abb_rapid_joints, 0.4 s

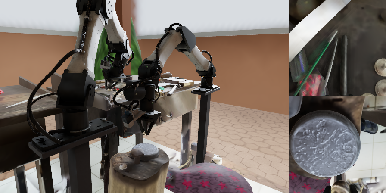R joints 86 148 107 -44 0 1, 36 82 81, 1 7 -100, 100 -9 0, 19. L joints -59 122 85 -34 -29 -49, 313 44 225, 58 0 -82, -7 -100 -5, 18. Camera -448 643 407, 64 -73 -23, -75 -66 0
T_ROB_R: MoveAbsJ [85.7,148.4,106.6,-44.4,0.4,1.2], vmax, fine, tool0;
T_ROB_R: g_MoveTo 18.8;
T_ROB_L: MoveAbsJ [-58.5,121.5,85.4,-33.7,-29.4,-48.5], vmax, fine, tool0;
T_ROB_L: g_MoveTo 18.3;

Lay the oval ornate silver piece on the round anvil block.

T_ROB_R: MoveAbsJ [86.3,153.8,110.0,-42.1,0.3,2.0], vmax, fine, tool0;
T_ROB_R: g_MoveTo 12.6;
T_ROB_L: MoveAbsJ [-54.9,125.7,86.4,-25.9,-26.8,-43.0], vmax, fine, tool0;
T_ROB_L: g_MoveTo 17.9;
